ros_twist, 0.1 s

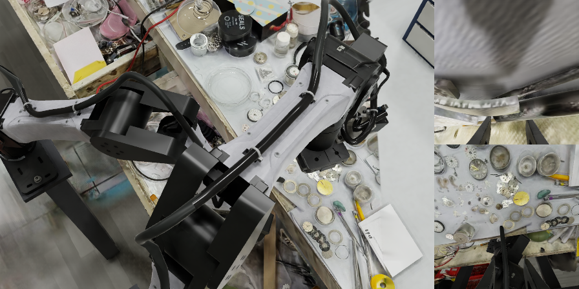R 379 -120 113, -1 0 -100, -26 -97 0, 30. L 185 -27 -177, -33 25 -91, -59 -81 -1, 36. Camera 83 -305 823, 25 36 -90, 83 -56 0

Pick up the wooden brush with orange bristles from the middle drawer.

right_twist: {linear: {x: 0.000, y: 0.000, z: 0.000}, angular: {x: 0.00, y: 0.00, z: 0.00}}
right_gripper: {position: 0.030}
left_twist: {linear: {x: 0.000, y: 0.000, z: 0.000}, angular: {x: -0.04, y: 0.00, z: -0.03}}
left_gripper: {position: 0.035}
